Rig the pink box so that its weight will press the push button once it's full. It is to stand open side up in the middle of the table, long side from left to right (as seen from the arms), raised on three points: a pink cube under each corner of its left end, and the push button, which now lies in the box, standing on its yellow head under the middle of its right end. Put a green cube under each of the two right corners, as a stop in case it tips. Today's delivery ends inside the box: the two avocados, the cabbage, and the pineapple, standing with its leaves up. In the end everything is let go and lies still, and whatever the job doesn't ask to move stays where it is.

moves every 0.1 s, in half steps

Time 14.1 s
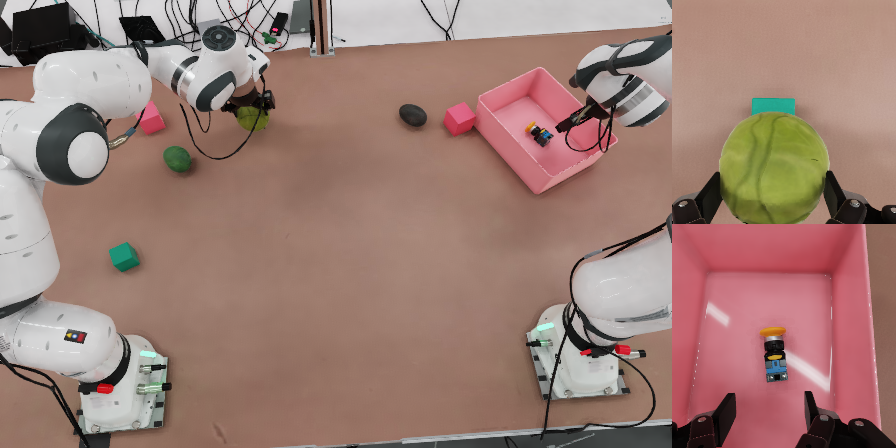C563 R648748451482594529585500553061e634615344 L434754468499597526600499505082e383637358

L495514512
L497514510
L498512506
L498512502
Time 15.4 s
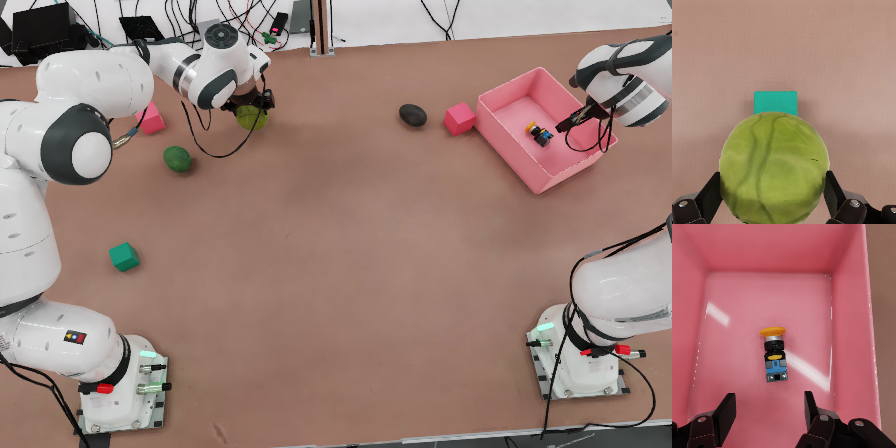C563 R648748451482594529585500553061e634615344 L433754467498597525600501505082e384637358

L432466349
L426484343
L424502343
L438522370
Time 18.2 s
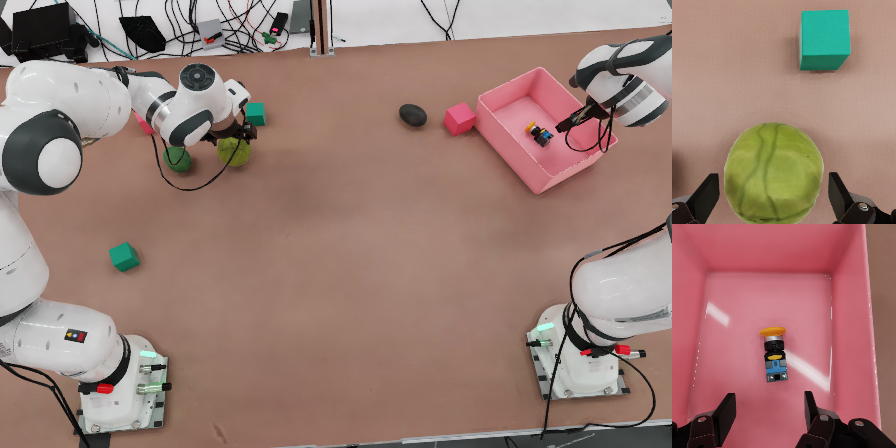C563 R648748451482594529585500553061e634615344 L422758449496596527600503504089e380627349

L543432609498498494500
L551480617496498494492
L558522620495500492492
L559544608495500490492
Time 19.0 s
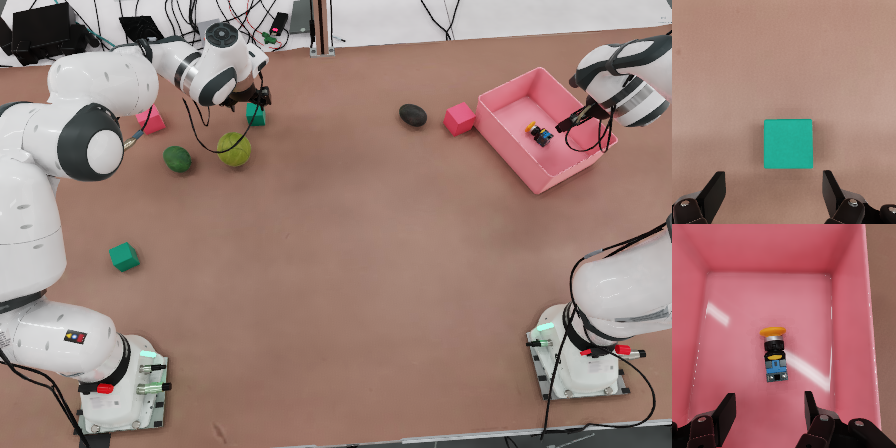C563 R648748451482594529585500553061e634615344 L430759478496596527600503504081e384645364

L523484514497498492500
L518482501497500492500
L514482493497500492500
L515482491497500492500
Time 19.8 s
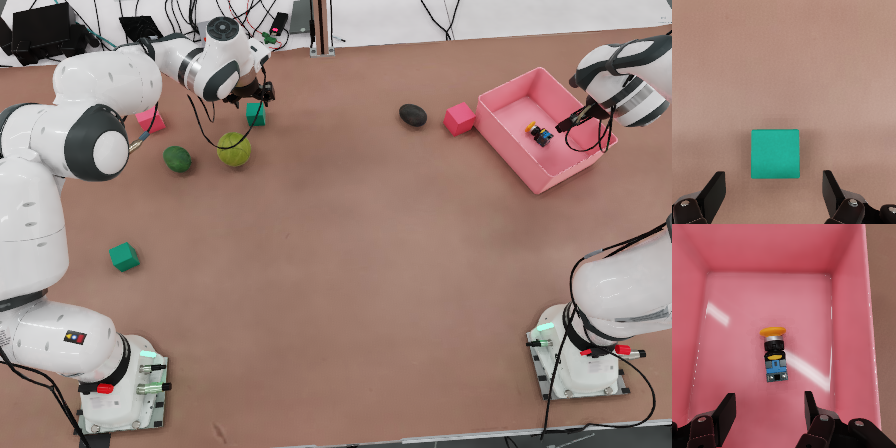C563 R648748451482594529585500553061e634615344 L433758480499597526600500504081e385647365

L499490492
L497494492
L497496492
L497500492
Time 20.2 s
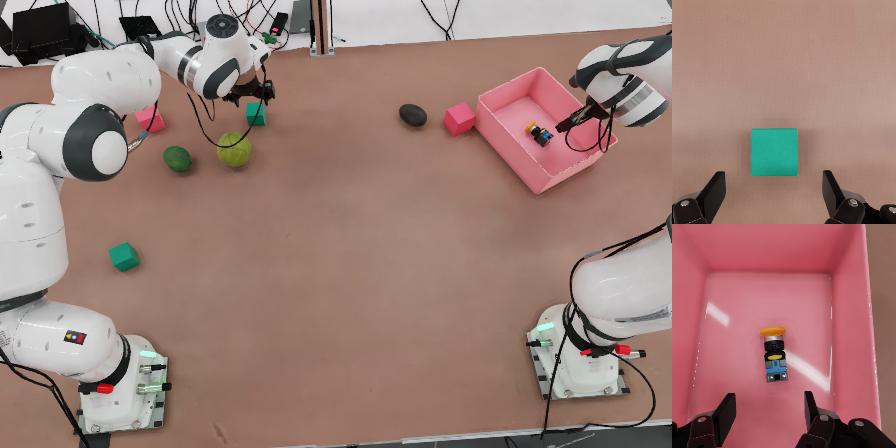C563 R648748451482594529585500553061e634615344 L433756479499597525600500505081e385646365

L496502494
L496504494
L496502496
hold
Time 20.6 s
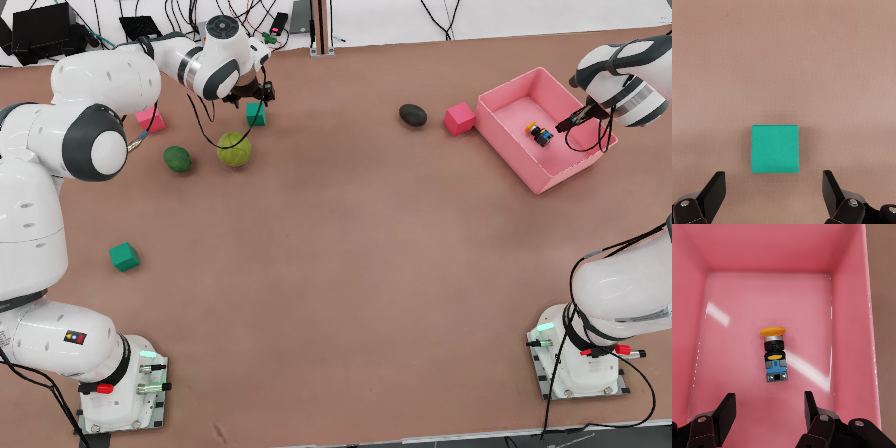C563 R648748451482594529585500553061e634615344 L433757478499597525600500504081e385646365

hold
hold
hold
hold
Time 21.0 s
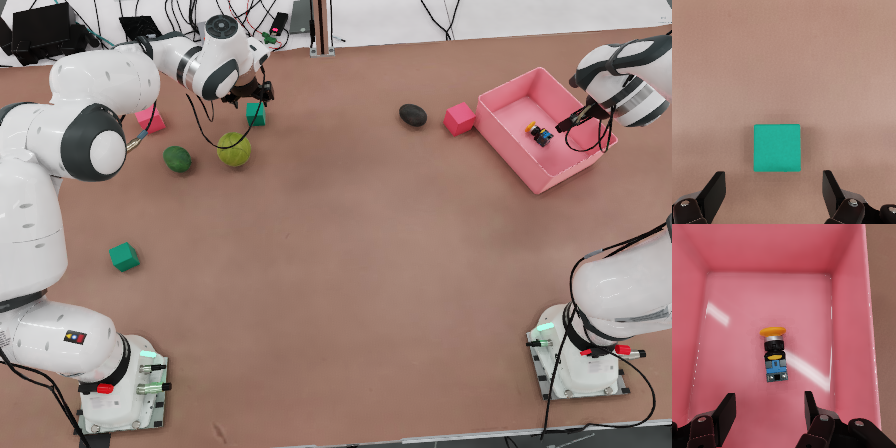C563 R648748451482594529585500553061e634615344 L433757478498597525600500505081e385645364

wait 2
L504502502
R500472500 L503524514
R500446500500502500500 L504546526502498498500
R500422500496522500500 L504572534
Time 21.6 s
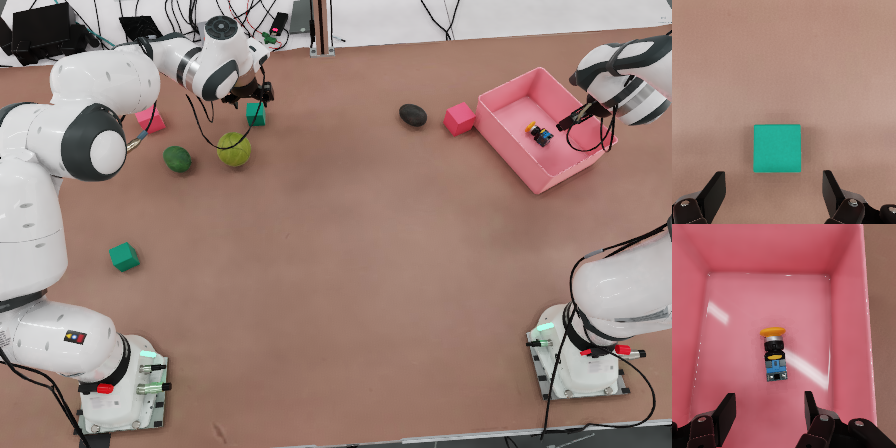C563 R648745451483594528585500552061e634614342 L433758478499597525600500505081e385646365

R500408500494540500500 L503596542
R500424500492556499500 L503596546
R496446500492566499500 L507588549
R494474498490570499500 L509566547
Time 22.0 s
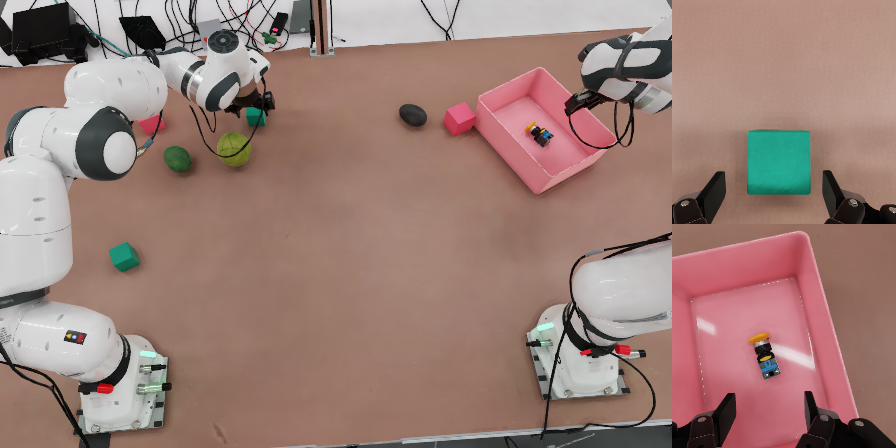C563 R650734451493596528597500526061e634612334 L432770480500597524600499506081e385653369

R490492499490570499500 L509548543
R488502501488570501500 L508528539506502502500
R488504503488570503500 L508518535506502504500
R492502507488570503500 L506512528506502504460
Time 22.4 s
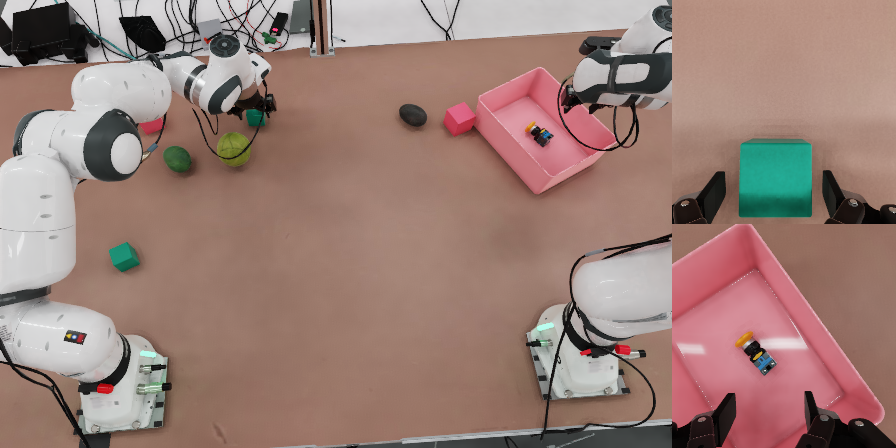C563 R649733450503597523599500488061e634611333 L432773482501597524600498506080e386656371

R493498514488572505500 L504510526504502504460
R495500518488572505500 L504512524504502504460
R495502522488572505500 L504512524504500504460
R494508526490570507500 L505514522504500504460
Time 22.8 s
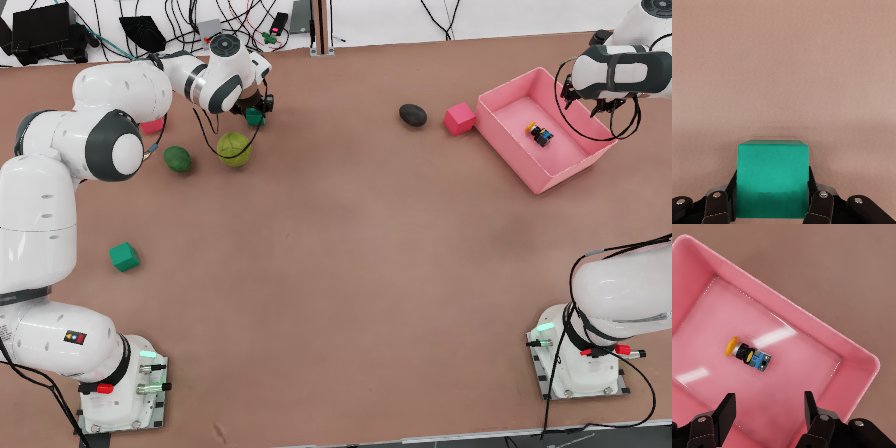C563 R649732448508599515588501452061e634611334 L432773483501597525600498505051e386657371

R492512528490570507500 L505512518504500504460
R492516530490570507500 L503512514502500504460
R492516530487570509500 L501512510
R490516529489570509500 L502486506
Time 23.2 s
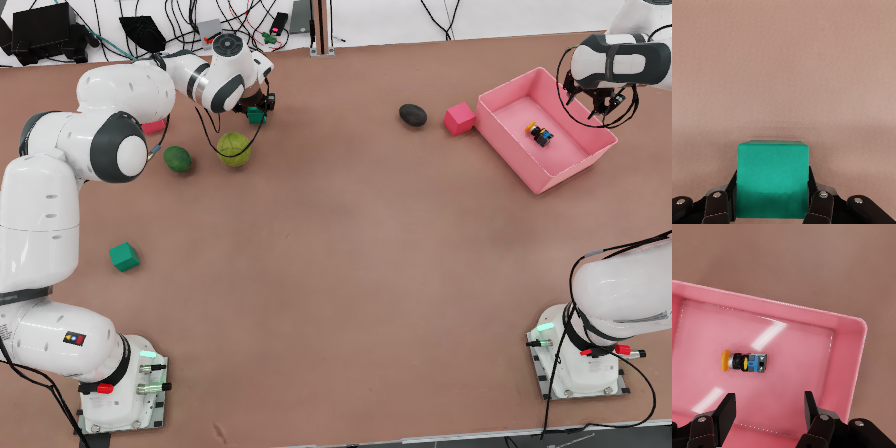C563 R649731449508599508564501423061e633612337 L433773485500597526600499505051e387658371

R490516529489570511500 L502460502
R486516529491572513500 L535436482
R484516529493572516500 L570414464
R486514529495572518500 L608412439
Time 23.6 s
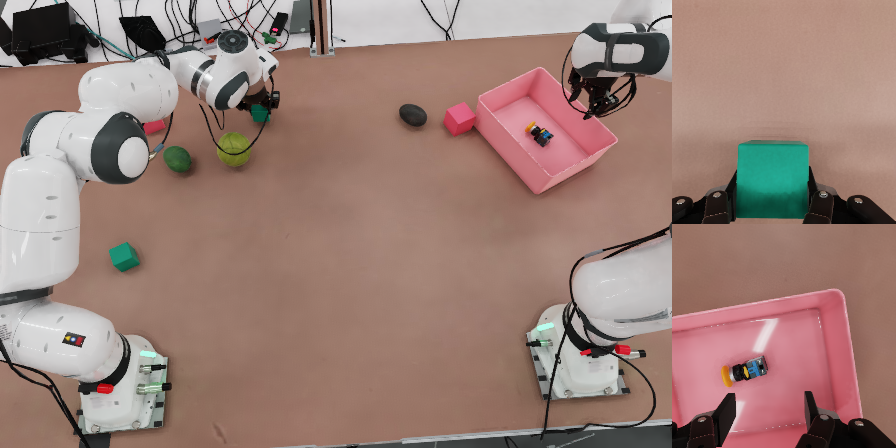C563 R649732449506600502535500406061e633613340 L437770484500597526600499504051e388657370

R486514529497572518500 L632418418500494502490
R486514529497572518500 L640438407500492502490
R486514527499574518500 L637456403500492502490
R484514527501574518500 L630468404500492504490
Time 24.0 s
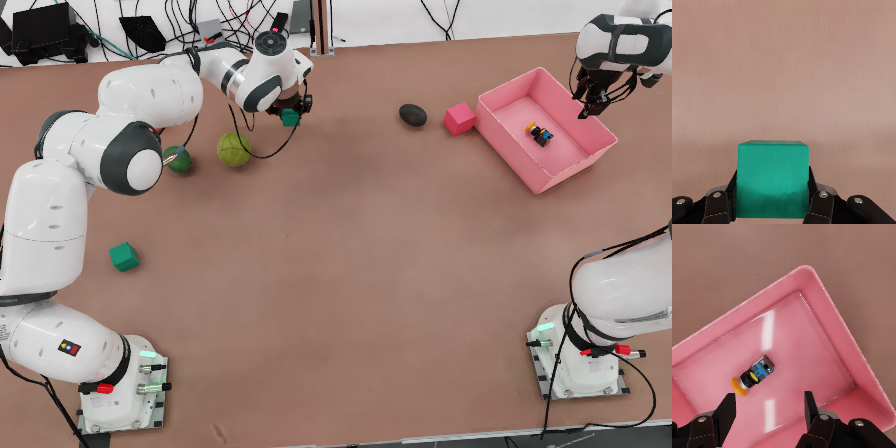C563 R649732450499600501493501400061e634614341 L464762471501597525600498504051e399653364

R484514527501572518500 L622474410502492504490
R486514527503572518500 L620474416502492504490
R486516529505572518500 L621472424504492504490
R488520529507572516500 L625472428506492506490
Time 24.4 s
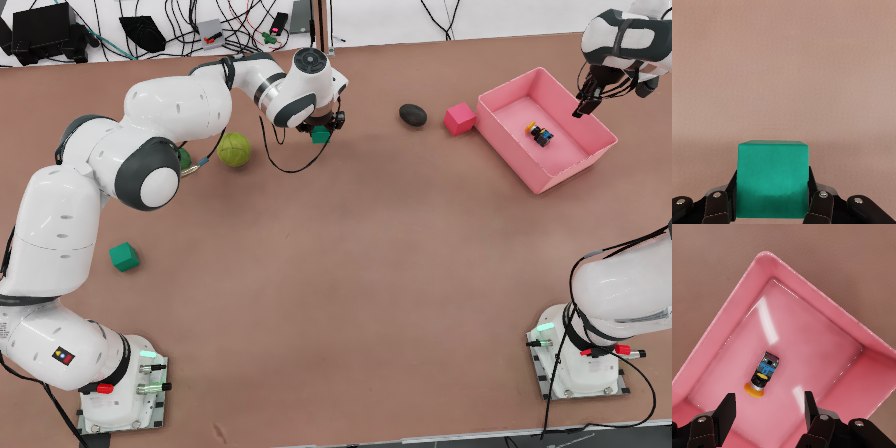C563 R648731451493600503457500410061e634614341 L485762455501597524600498505051e408654359

R488526527509572515500 L631476434506492504490
R487538521509568513500 L636488439506494504490
R487546519509562513500 L638498443506494504490
R485560515507548510500 L629516454508492505490
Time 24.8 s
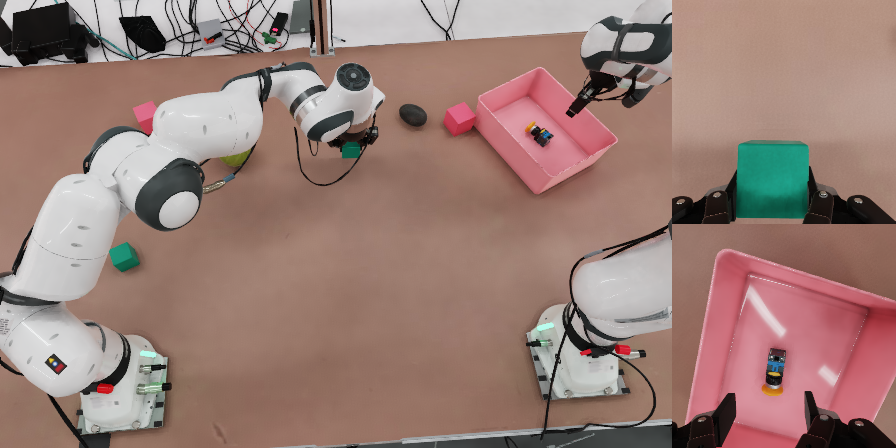C563 R648734452491599510430500429061e634614342 L507761441500597523600499505051e418658354

R487572515507536508500 L619526464508492503490
R489574515506522506500 L591538482508492503490
R491570515504512504500 L566546498508492501490
R493552518502506502500 L535542516508492501490
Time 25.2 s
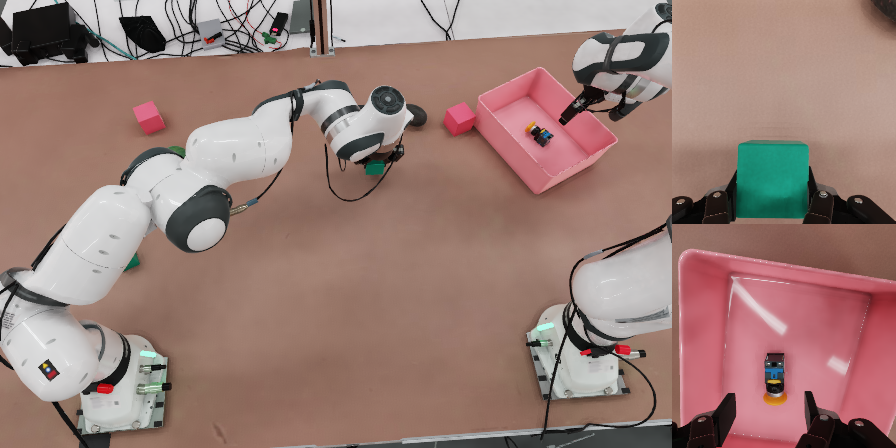C563 R648742452490599512422500437061e634614344 L521768433499597523600500505051e427670351

R493534520 L514536525508492501490
R491522519 L502522528508492501490
R491514519 L498510528508494501490
R491514519 L497504522508494503490
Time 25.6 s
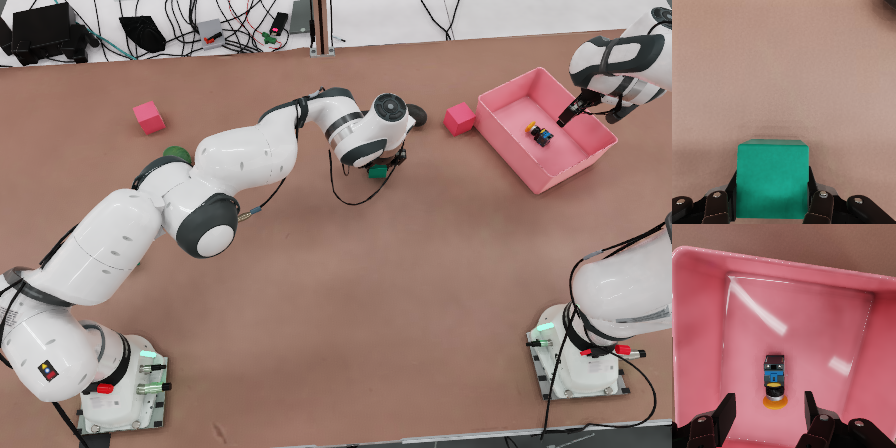C563 R647744452490599512422500438061e634615345 L523773434499597523600499506051e429676351

R495514518 L495502518506494502490
R499512514 L495502518506494502490
R501508510 L495502516506494502490
R503502508 L495502516506494502490
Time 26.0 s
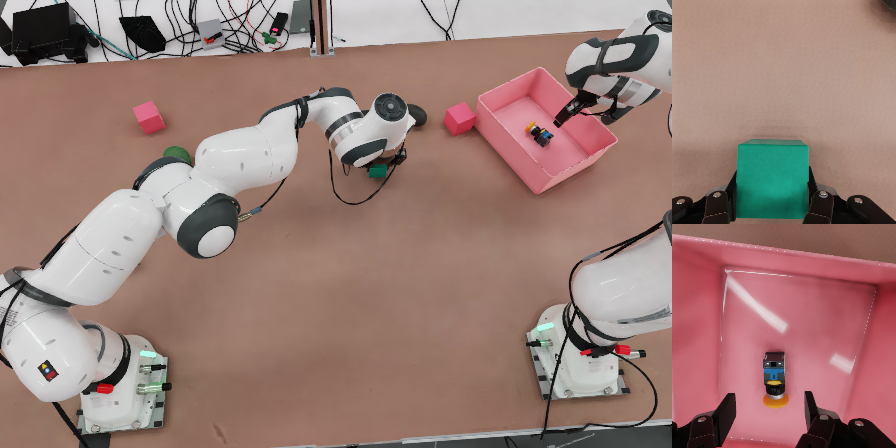C563 R646746454490599513421500439061e634616347 L523773434500597524600499506051e429676351

R502498506 L493502516506494502490
R502496502 L493502516506494502490
L493502514506496502490
R500498496 L495502510
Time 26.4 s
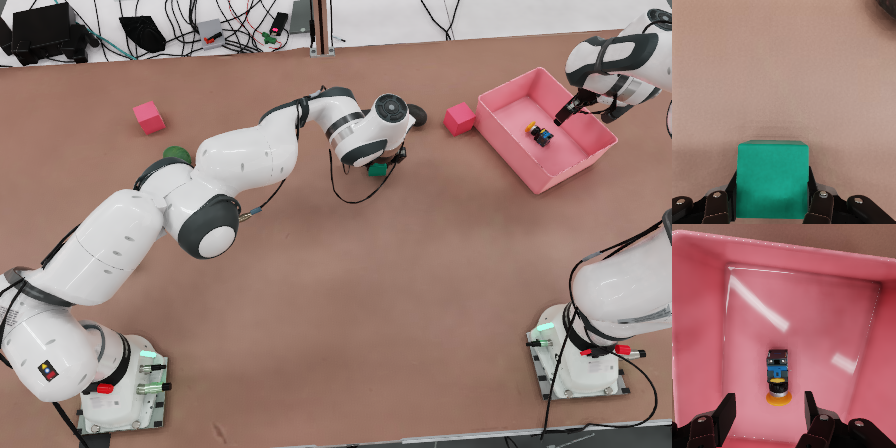C563 R647746455490599514421500439061e634616348 L523773436499597526600499508051e429677352

R498498496 L496504504
R498498496 L496504502
R498498496 L496504500
R498498496 L496504500
R498498496 L496504500
R498498496 L496504500
R498498496 L496504500
L496504500
L496504500
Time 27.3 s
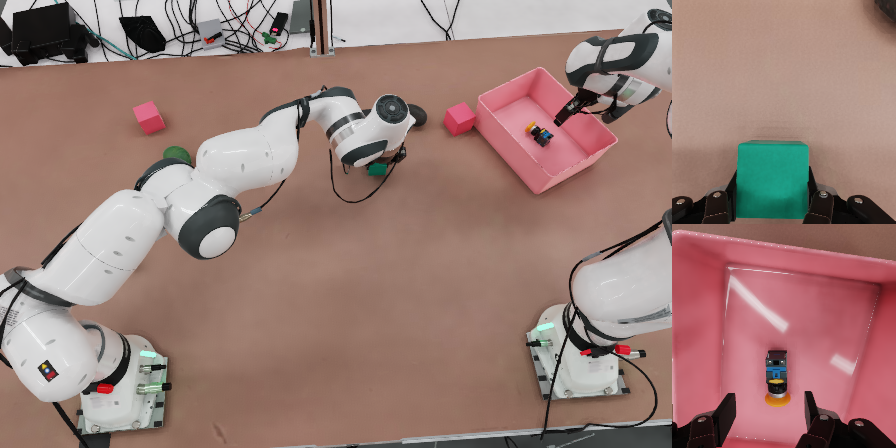C563 R647746454490599513421500438061e634616348 L522773436498596527600499508051e429677351

L496504500
L496504500
L498502500
R498522504500502500500 L498502500500500500524
R493546508500504500500 L496502500500500500524
R491584513500506500500 L496502500500500500524
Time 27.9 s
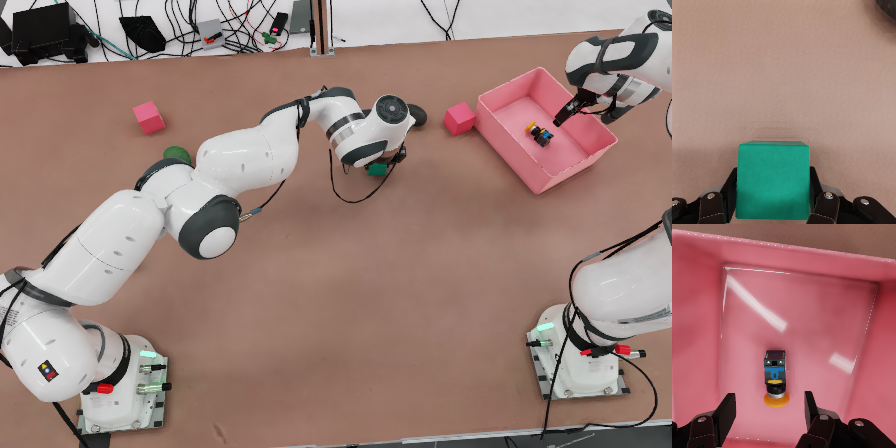C563 R646747454489598513421499439061e633617350 L522774436498596527600500508064e429678352

R489616521502506498500 L498502500498500500517
R490628523 L502470498
R490624523 L506442500
R495600522 L500400500
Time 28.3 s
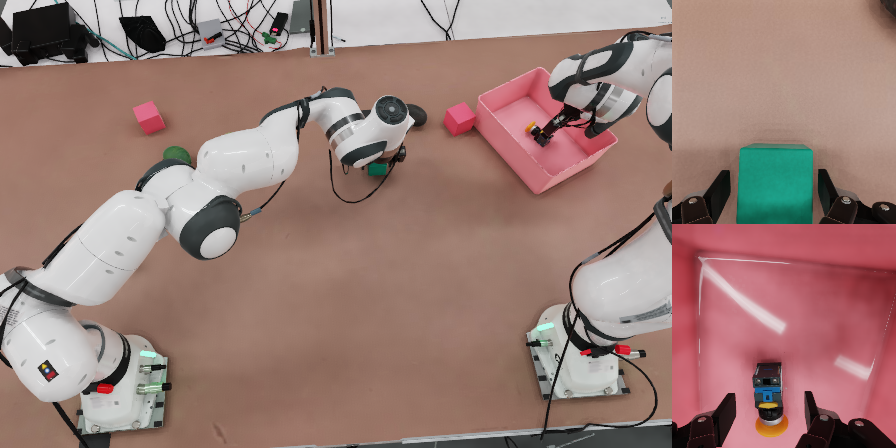C563 R644763455489599513419499441061e633622359 L522773437498596527600500509074e429677352

R496576524 L492368497
R500552524 L452350501494498500500
R501538522 L412344504492496499500
R503530520 L363376509488494501515
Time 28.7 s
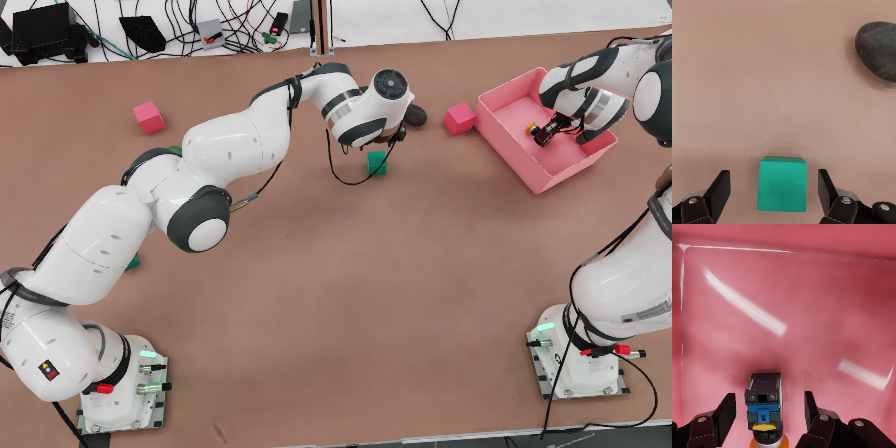C563 R643770457489599513419499441061e632625364 L518754443498595530599499512074e425667352

R503526518 L327410509484494501514
R503522516 L307448504480494499514
R503520514 L306472497480494497500
R503518512502500500460 L310490494480494495500
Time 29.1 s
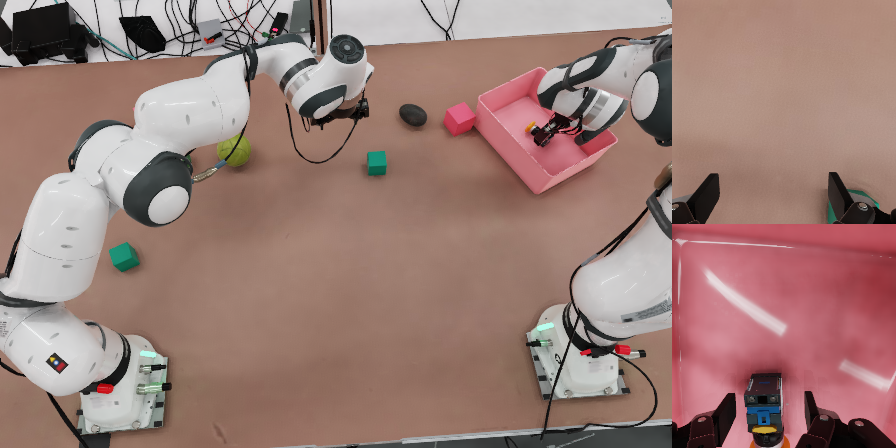C563 R643771457489599513419499441060e632626366 L492746452494596526598502518088e413651354

R503516512502500500460 L314496492480494493500
R505514510502500500460 L320496492483494491500
R503512508502500500460 L322494495485494491500
R502504504500500500472 L324492497485494491500
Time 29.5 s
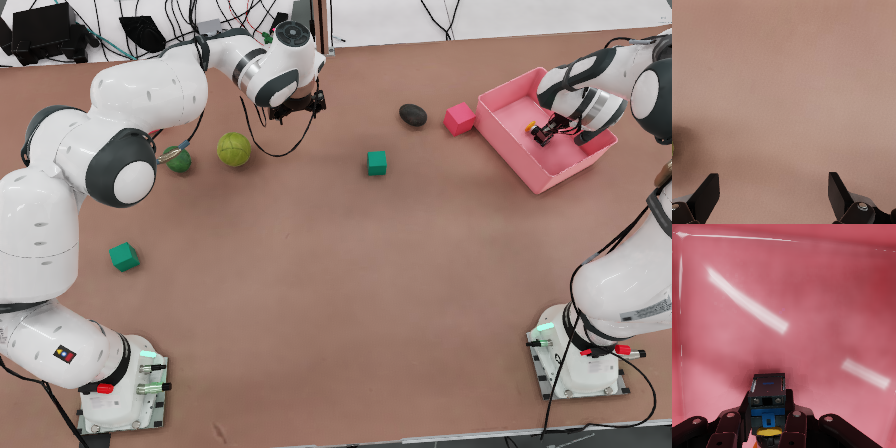C563 R644772458489598514420499441029e633627367 L464748458493598520597502524088e400642356

R500500500500502500472 L324490499487494491500
R500500500500502500472 L326490501487492489500
L327490505489492489500
L331490505489492489500
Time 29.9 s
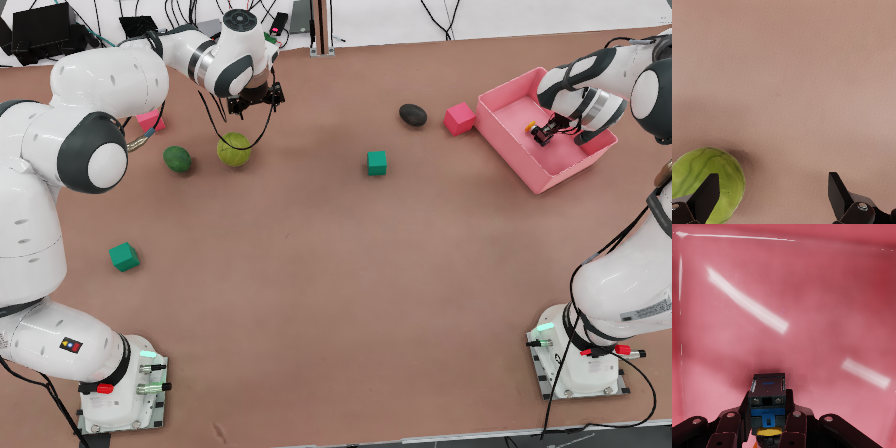C563 R644772458489598514419499441029e633627367 L440749463493599515596503529088e391638357

L333490507489492489500
L337490510489492487500
L339490512491492487500
L339490512491492487500
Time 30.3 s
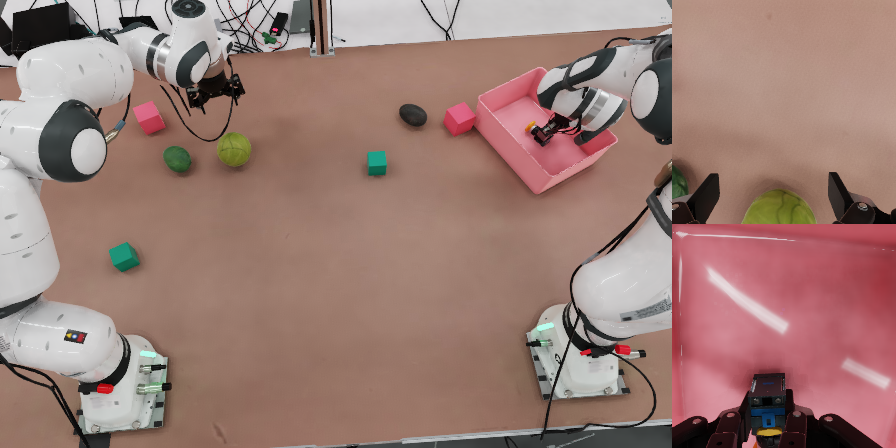C563 R644772458489598514419499441029e633627367 L413750470493599511594503534088e381637359

L341492512491492489500
L343492514489492489500
L346492520489492487500
L358494529489492487500
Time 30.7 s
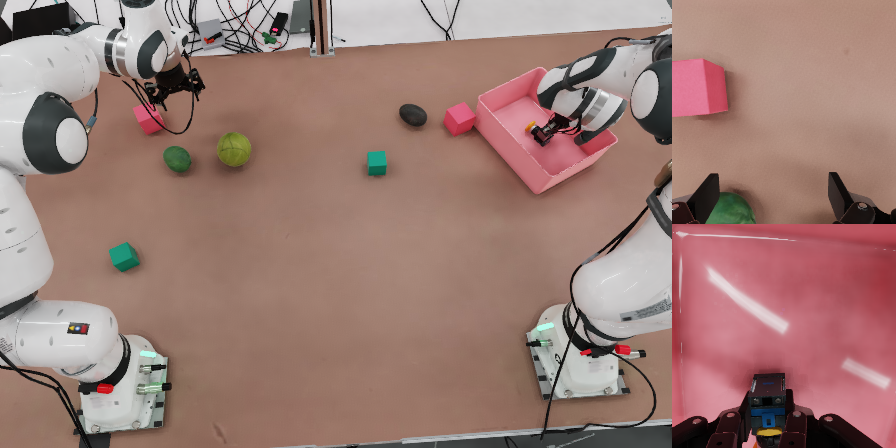C563 R644772458489598514419499441029e633627367 L385750473493600507592503539088e372637360

L367498538491492485500
L387502539493492486500
L403504538493494486500
L424504533495496488500
